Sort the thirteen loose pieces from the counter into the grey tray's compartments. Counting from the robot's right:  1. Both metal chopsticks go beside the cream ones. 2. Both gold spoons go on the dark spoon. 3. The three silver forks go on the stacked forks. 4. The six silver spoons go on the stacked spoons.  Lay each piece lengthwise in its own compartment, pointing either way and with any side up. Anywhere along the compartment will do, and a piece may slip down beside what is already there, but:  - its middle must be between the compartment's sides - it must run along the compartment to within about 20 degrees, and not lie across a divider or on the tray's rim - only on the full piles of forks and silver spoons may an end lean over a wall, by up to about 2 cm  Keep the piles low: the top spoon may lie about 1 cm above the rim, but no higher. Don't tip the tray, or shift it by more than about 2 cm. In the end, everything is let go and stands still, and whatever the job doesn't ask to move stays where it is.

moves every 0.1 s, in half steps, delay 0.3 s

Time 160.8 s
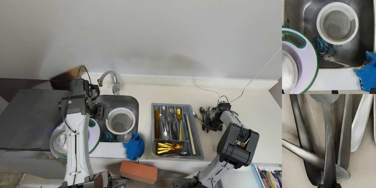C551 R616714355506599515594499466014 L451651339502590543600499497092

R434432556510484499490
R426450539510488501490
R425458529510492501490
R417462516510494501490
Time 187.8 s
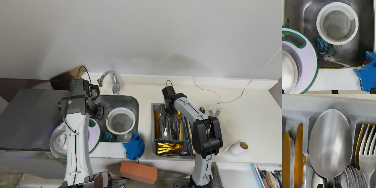C551 R545707374500597523600499504015 L451651339502590543600499497092

R498492500
R498492500
R498490500
R498490500
R498492500
R498492500
R498492500
R498490500
R496490500502498500514
R498490500502498500507
R498490500502498500505
R496490500
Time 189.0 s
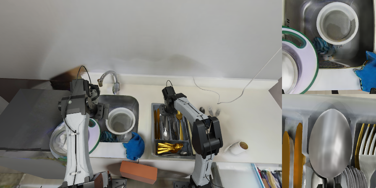C551 R545707374500597523600499504016 L451651339502590543600499497092

R496490500
R496490500
R498490500
R495468509508500503500
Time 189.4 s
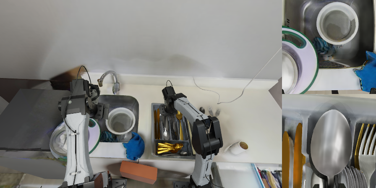C551 R545707374500597523600499504022 L451651339502590543600499497092

R494444515517500504500
R494430515519500506500
R494418515523500507500
R504414516513500504500
R516416514502502502500
R542438527500506500500
R564470543502512502500
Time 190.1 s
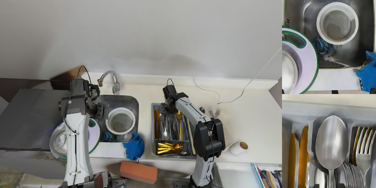C551 R545701374499596528600500504022 L451651339502590543600499497092

R584504540496514500500
R560514527494508501500
R555504523496506500500
R561492525500508502500
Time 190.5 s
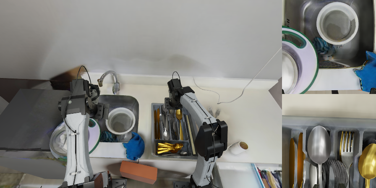C551 R554693378501596528600500497022 L451651339502590543600499497092

R574490531502512502500
R559494523500508502500
R559498519498508502500
R565498518498508502500
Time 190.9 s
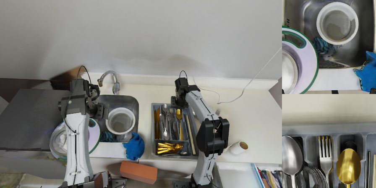C551 R565693381504596526599499490022 L451651339502590543600499497092

R577496521500510502500
R560496517500508504500
R558498513500508504500
R564496510500508504500
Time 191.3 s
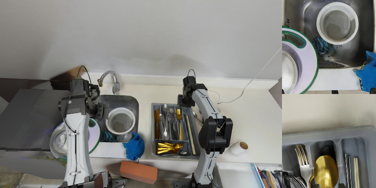C551 R577694383506597525598498482022 L451651339502590543600499497092

R576498511500510504500
R560498511500508504500
R559498507499506504500
R563498504499508504500
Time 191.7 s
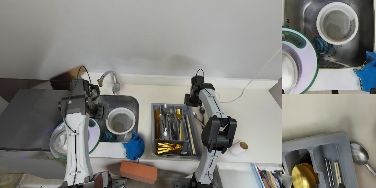C551 R588693384508597524597498475022 L451651339502590543600499497092

R575496507500510504500
R559498505500508504500
R559498503500508504500
R564498498501508506500
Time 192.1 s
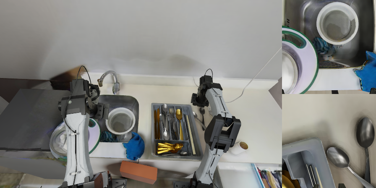C551 R597693384510597523595498469022 L451651339502590543600499497092

R578498496503510506500
R560498499502506504500
R560500495500506504500
R562500494500508504500
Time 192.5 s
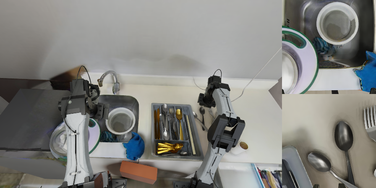C551 R608693383511597522592498462022 L451651339502590543600499497092

R575500491500510504500
R560500493500508504500
R560508493502508504500
R562516492502508504500
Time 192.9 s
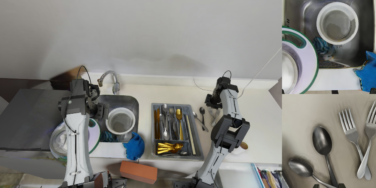C551 R620693380513597521589498455022 L451651339502590543600499497092

R569522491502510504500
R558518497502508504500
R539528503
R521534509504500503500
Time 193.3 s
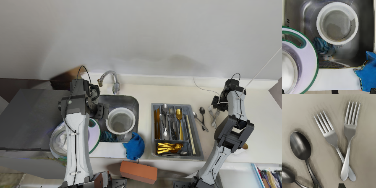C551 R632696377514597518585497448022 L451651339502590543600499497092

R511542507
R503544496495498509500
R501544496493498509500
R504542498495500509500
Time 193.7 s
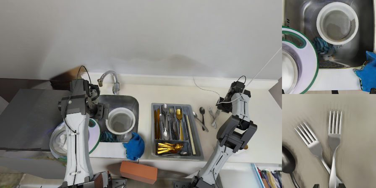C551 R637698377516597520583498444022 L451651339502590543600499497092

R506538497497500508500
R506534497497500506500
R505536495497500506500
R505540495497500506500
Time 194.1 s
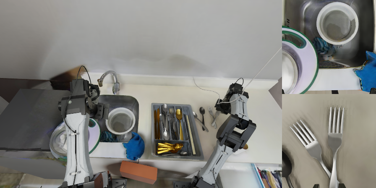C551 R638702377515597518583497444022 L451651339502590543600499497092

R505540493497500506500
R505536493497498506500
R503532494497498506500
R503528494497498506500
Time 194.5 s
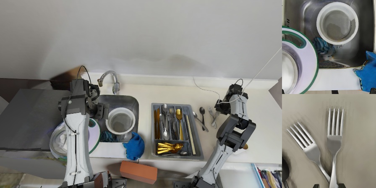C551 R638705377515597518583497444022 L451651339502590543600499497092

R501526496497498506500
R501524496497498506500
R501524496499498506500
R501522496499498506500
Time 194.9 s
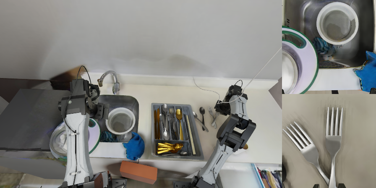C551 R639706377515597518583497444022 L451651339502590543600499497092

R501522494497498506500
R501518496499498506500
R501518496499498506500
R501518496499498506500
